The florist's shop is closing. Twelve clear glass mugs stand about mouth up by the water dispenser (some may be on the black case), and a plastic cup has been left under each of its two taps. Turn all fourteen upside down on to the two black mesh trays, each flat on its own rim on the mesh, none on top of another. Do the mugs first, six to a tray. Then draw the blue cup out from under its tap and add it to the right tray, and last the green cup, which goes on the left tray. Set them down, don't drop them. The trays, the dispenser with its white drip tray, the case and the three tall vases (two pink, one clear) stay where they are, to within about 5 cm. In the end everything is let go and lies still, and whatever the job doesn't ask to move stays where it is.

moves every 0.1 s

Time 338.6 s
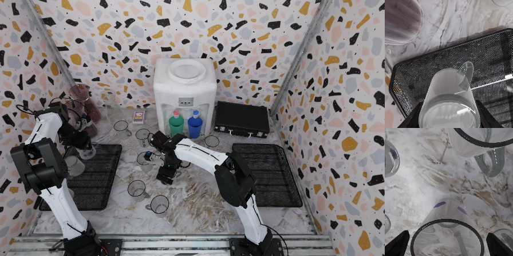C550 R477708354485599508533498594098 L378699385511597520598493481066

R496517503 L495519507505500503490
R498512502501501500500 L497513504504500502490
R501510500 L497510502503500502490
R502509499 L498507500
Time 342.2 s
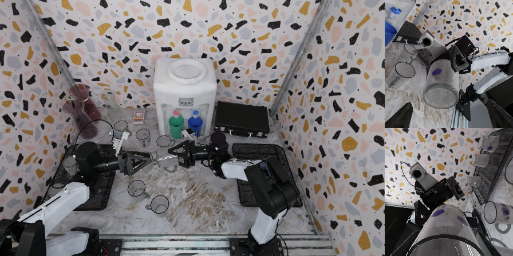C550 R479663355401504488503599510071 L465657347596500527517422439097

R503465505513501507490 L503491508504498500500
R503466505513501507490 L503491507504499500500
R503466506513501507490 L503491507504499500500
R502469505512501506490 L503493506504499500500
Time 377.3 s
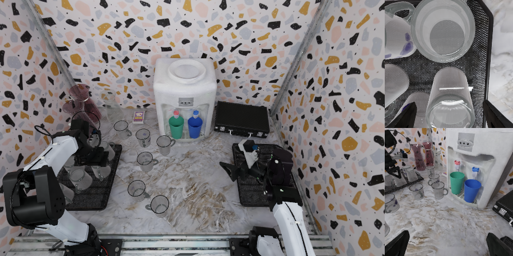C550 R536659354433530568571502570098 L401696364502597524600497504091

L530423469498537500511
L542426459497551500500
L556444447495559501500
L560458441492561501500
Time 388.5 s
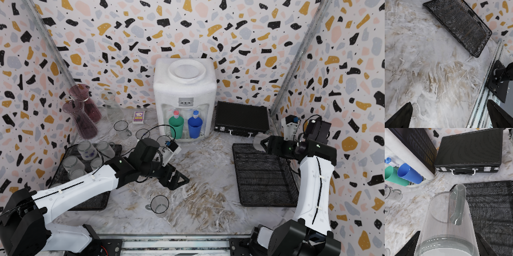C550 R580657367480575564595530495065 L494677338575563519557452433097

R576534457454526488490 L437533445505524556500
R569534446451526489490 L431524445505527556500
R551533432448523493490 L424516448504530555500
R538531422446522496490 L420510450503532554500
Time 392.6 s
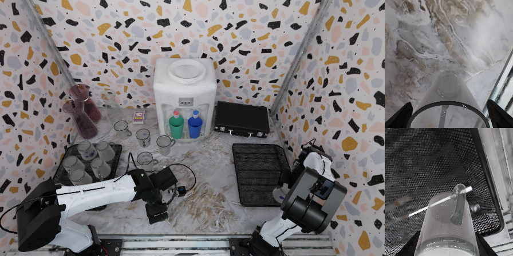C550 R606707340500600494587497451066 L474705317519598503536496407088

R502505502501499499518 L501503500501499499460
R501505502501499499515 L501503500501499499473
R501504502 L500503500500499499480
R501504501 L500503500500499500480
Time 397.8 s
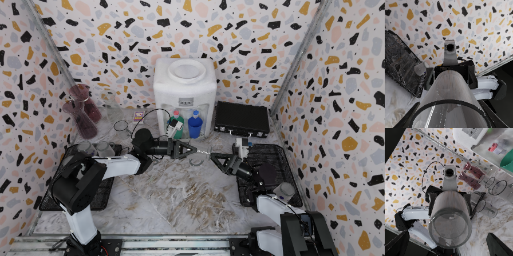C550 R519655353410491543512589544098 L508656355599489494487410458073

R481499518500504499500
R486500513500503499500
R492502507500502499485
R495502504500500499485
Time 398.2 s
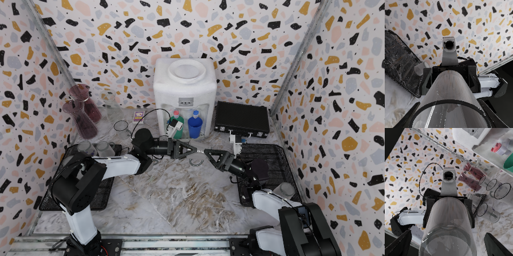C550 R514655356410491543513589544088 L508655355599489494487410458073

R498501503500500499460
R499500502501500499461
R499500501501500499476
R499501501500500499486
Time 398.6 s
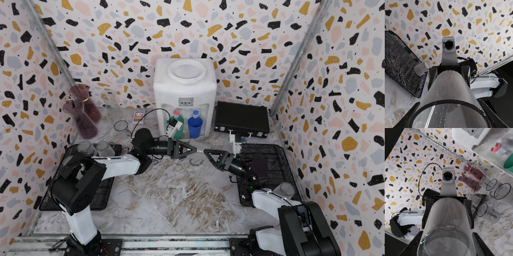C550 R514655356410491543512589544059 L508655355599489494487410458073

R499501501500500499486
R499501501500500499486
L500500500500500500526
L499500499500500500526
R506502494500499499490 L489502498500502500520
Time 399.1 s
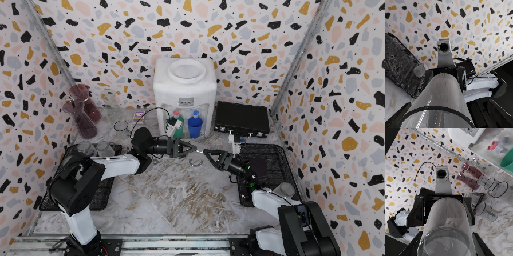C550 R513656357410493543514590542059 L507654356599488495487411456097

R513498486502497500490 L478508496499503501500
R530502487500501497490 L456518502503494505500
R546505491498507495490 L439530508505485510500
R556507511495520489490 L438543512509477521500
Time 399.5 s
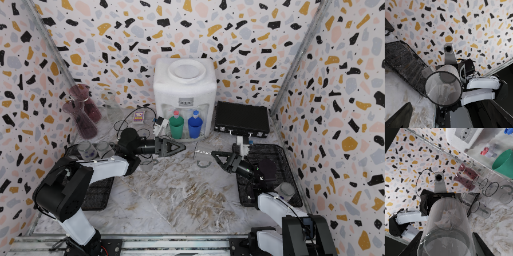C550 R521657355411495546517589542059 L496654358599489502491413451098

R557511527493529484490 L446555516509473531500
R559512531490530478490 L455566513507476540500
R565511533489531474490 L455578510502479547500
R575513527486529469490 L451583507499485554500
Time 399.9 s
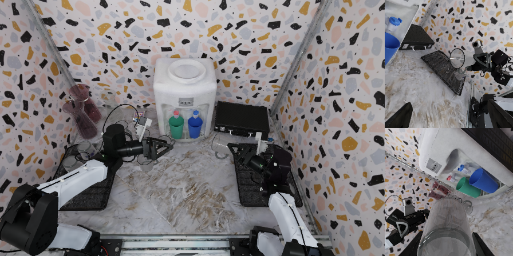C550 R543658367433517573548584524059 L480659363593515533534430437098

R579515520484526467490 L446576505499490559500
R583517515479522464490 L445566500498500563500
R586521512476519463490 L443560494496507565500
R587521509471514463490 L445556490491515565500
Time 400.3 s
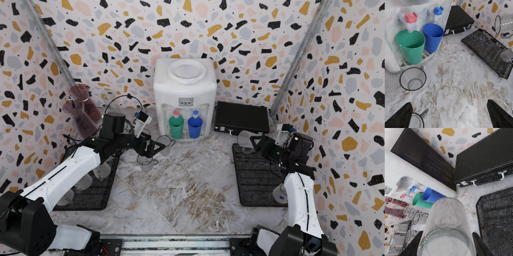C550 R567661376462546580574567496059 L469663369574550545566461436098

R586520506468511463490 L446558486485520565500
R578517500464505464490 L451556481479526563500
R572514494462502466490 L454550477476531561500
R558512481457497470490 L460545473472536556500
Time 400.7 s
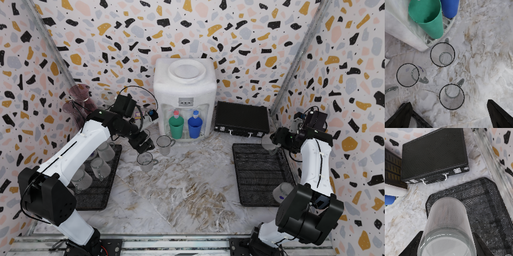C550 R596667381496582556592525470059 L456669375536587533564503423098

R549511470454494474490 L462541471469539553500
R533521470461493482490 L470551474469534542500
R521531474469493489490 L477561477471529533500
R506536481481496498490 L485563474474518521500
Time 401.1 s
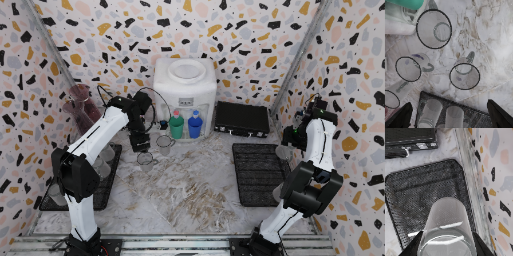C550 R608674376511596524596496473059 L451678377507599513536510407098

R498533492492498503490 L493558475479509511500
R496519498499500503490 L497543476484504505500
R497510500 L498533478486502503500
R498500504503501501490 L499523481488502502500
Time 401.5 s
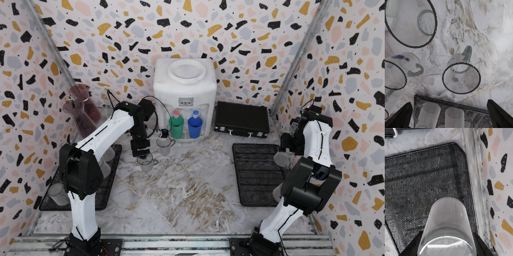C550 R607681374509598518597495475059 L450686375503600507532506405098

R498498504504501501490 L499520481488501502500
R498499502503501502490 L499520479487501503500
R497499502502501502490 L498520478487501503500
R497498501 L498519479487501503500
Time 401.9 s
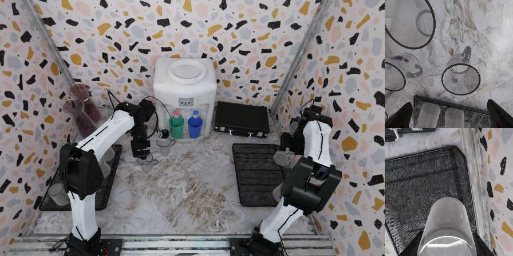C550 R608681375509598519597496475059 L450686375502600507531506405098

R498498500 L499517483489501502500
R498498500 L499511489492500501500
L500505494496500501500
R500498499 L500500497
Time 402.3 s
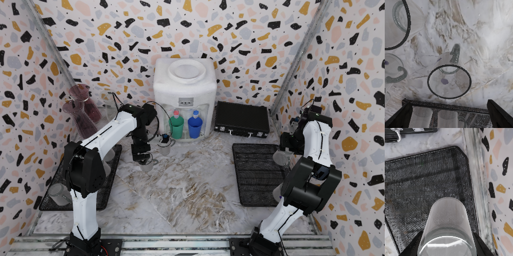C550 R607681375508598519597497475059 L449691370501600497531497405098

hold
R500498499
R500498499
R500498499
hold
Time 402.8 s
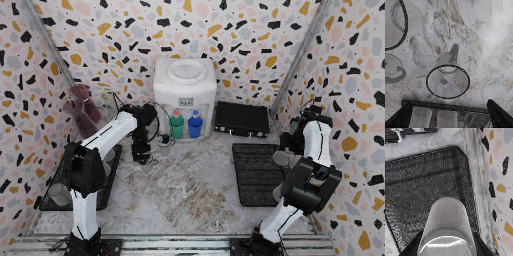C550 R607681375508598520597497474059 L450691370500600496530496405098

hold
hold
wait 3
R502511502501500499490 L502509504502500499500
R503522505 L504519506
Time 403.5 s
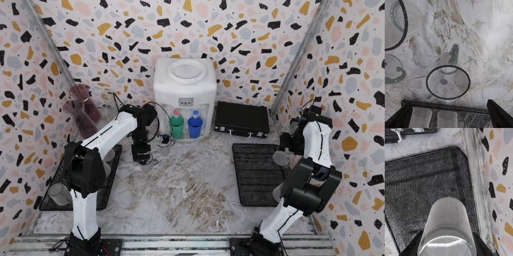C550 R607683374508598520597497474059 L450692370500600496530496405098

R504535507502500499490 L505531507
R506541510503500498490 L506537508504500498500
R506542510504500498490 L505537508503500499500
R506539511504500498490 L504533507503500499500
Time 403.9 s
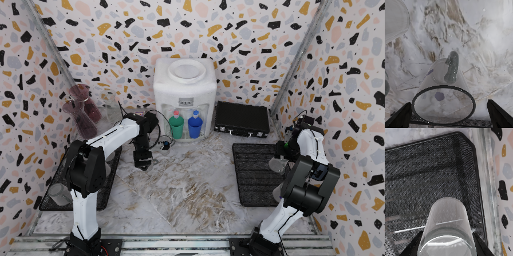C550 R606696373507598519597498474059 L450702369500600495530495405098

R506532511504500498490 L504522509503500499500
R506527510503500498490 L503517507
R505522508 L502512505
R504519506500500500490 L501510503
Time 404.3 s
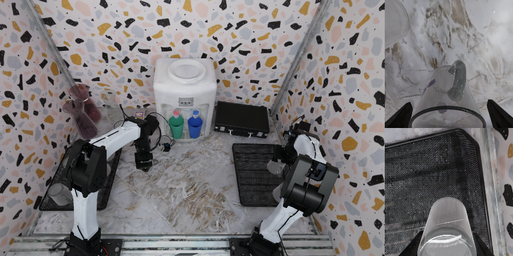C550 R607702374509597521597497474059 L450706370500600497530497405098

R503516504 L501508502
R502515503 L501506502
R501515501498500501520 L501505502500500500460
R501514501497500501520 L501505502500500500460
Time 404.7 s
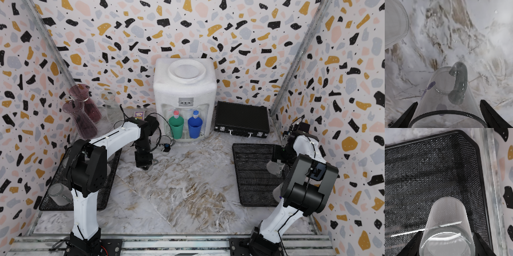C550 R607703375510597523597497474070 L450707370501600497530497405076

R501513501497500501516 L501505501500500500474
R500513499496500502500 L501505501499500500481
R500513499496500502500 L501505501499500500481
R500513499496500502500 L501504501500500500481
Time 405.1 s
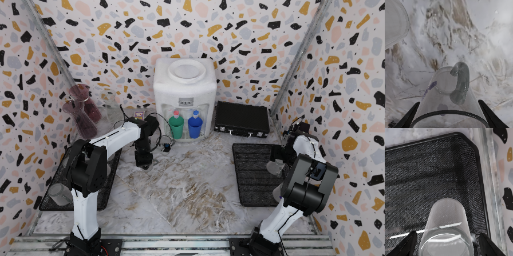C550 R607704376509597523597497474078 L450707370501600497530497405073

R499499497496500502500 L500492500
R499482496 L500480500501500499490
R493454503506503504520 L503458497502497496490
R488435509514506507520 L506437495504494492490
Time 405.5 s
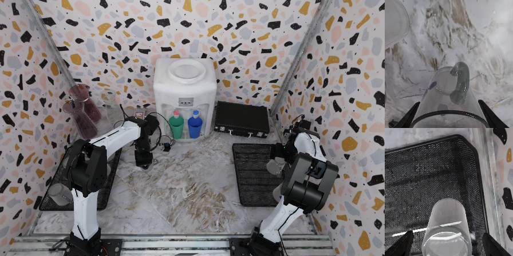C550 R607699377508597523596499473092 L451705370501600496531496405073

R474427522532509517511 L520431498509485476490
R464425535547511526500 L532432499514476462490
R450433527550508534500 L538438496514473453490
R443439518549503539500 L539446499513473449490
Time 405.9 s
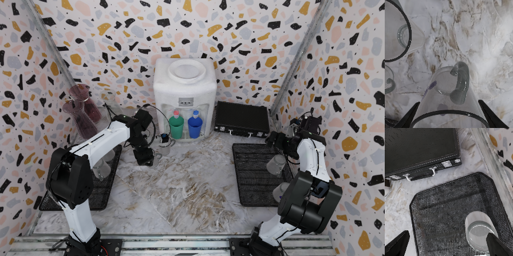C550 R597681384495584554591526469097 L457694367523597505544494411073

R435439503544496540500 L542451501509478446490
R429434493542491540500 L547450503507481444490
R424432482538484539500 L552442502505487442490
R421434472535479537500 L555434501504492440490
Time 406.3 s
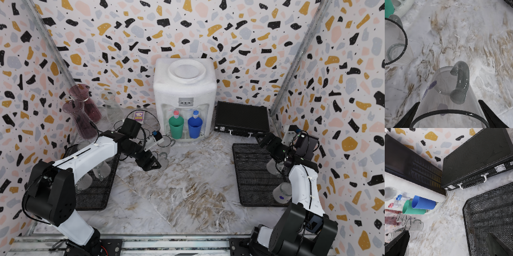C550 R574665379463546581569572491097 L468691362564576514557466425073

R419443463529473534500 L557427499502499441490
R420450455526469531500 L557423496499505442490
R427460449522466526500 L556418493498512446490
R433468444519465521500 L555416488496518449490
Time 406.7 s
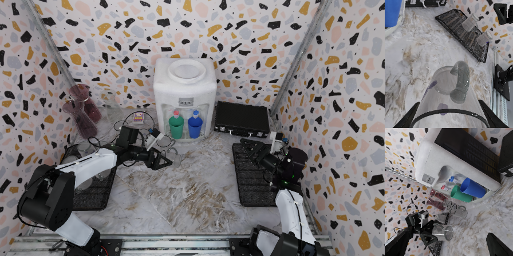C550 R553656368435515575542589519097 L480684361588545514542438433073

R442477443517467515500 L555418482495526456490
R447483443517469511500 L552424478494531462490
R452491464515479507500 L550427480496530471490
R454497485513489504500 L549424485501526477490
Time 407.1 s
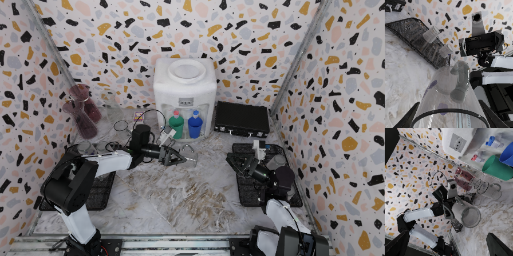C550 R533656351412496548516591537098 L499673357599510487501417444073

R461497496510494502500 L538427490509517482490
R472497503508499501500 L526436493513509486490
R488497506506503500500 L511452496513504490490
R497495506506504500500 L504464500511502493490
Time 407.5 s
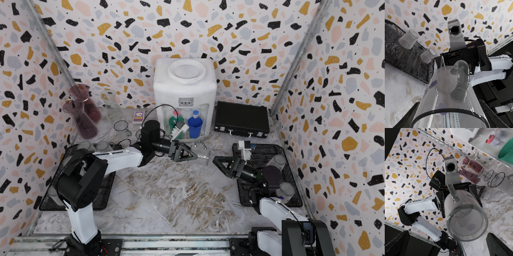C550 R523657349409494540512591540098 L509663354597502477488418444073

R502493506506505500500 L500469502510501494490
R502494505505504500500 L499470502510500494490
R502494504505504500500 L499471502510500494490
R501494504505503500500 L499472502510500494490
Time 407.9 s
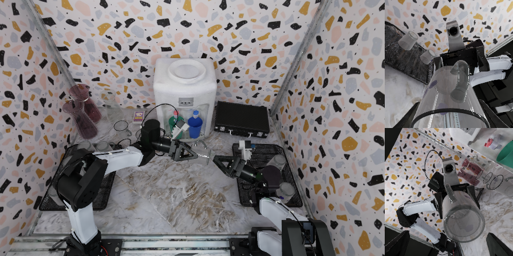C550 R523657350410494542513590541098 L509662355597501477487419443073

R501494503505503500500 L499473501509500494490
R500494502504502500500 L498477500508501495490
R500496501503501500500 L497482499506500496490
R500497500 L497486499504500497490
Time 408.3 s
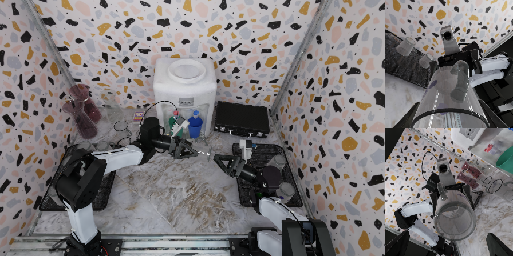C550 R523656351411492544514589543098 L509658355597499476484423438073

R500497499 L497490499503500498490
L498495500
hold
L500502502
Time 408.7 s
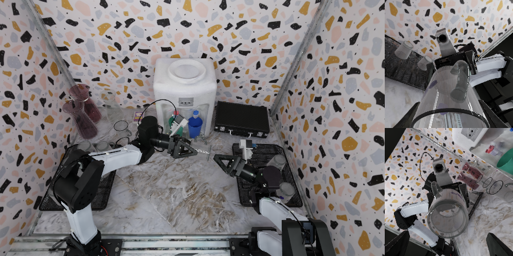C550 R523655351411492544514589544098 L508655354597498475482425436073

L500502501
L500503501
L500502501
L500502501
L500502501
L501502501
L501502501
L501502501
R494500508499501500500 L501502501
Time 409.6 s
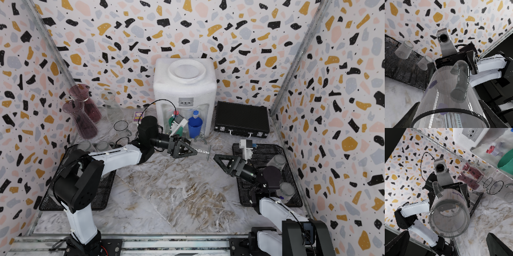C550 R523655351411492544514588545098 L508655355597498476482425436073

R488498516500503500500
R481498520499504500500
R480502523498505500500
R483504518497504500500
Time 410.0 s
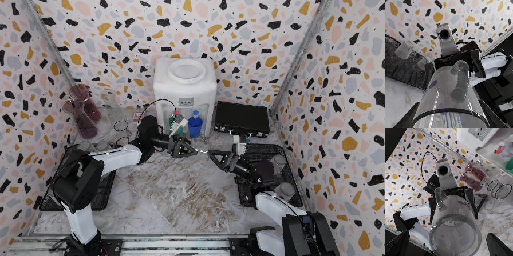C550 R517652354410490542513588547098 L508655355597498476482425436073

R487506514497503499500
R493506509498502499489
R496506505498501499489
R498507504498501499460
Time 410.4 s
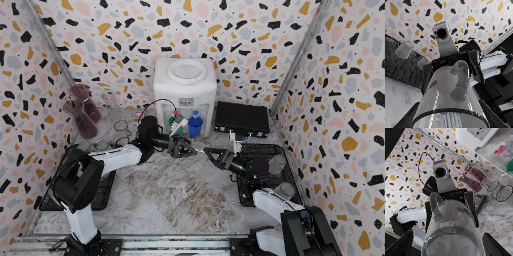C550 R514653356410491543513588546080 L508655355597498475482425436073

R499506503498501499461
R499505503498501500477 L500502500
R499503501500500500485 L500503501
R499503501500500500485 L500503501
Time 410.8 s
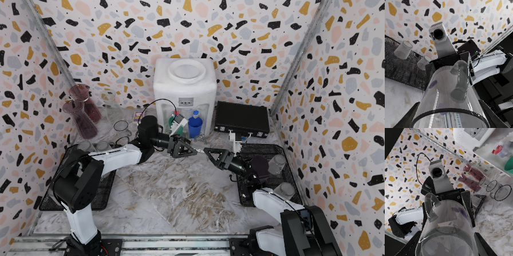C550 R514653356410492544514589544064 L508655354597498475482425436073

R499503501500500500485 L500503501
R499503501 L500503500499499501526
R499503501 L500503500499499501526
R505503495499498499490 L495503500499500501520
